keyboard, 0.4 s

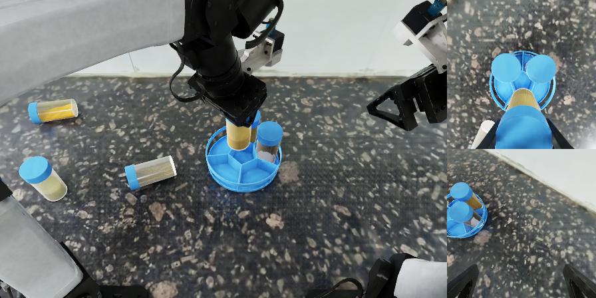R 269 351 358, -38 75 54, 83 1 56, 94. L 20 382 352, 23 95 22, 71 0 -71, 47. Camera 547, -1 81 59, 100 1 0

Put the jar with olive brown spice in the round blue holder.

L> d3 f12 w1 x45
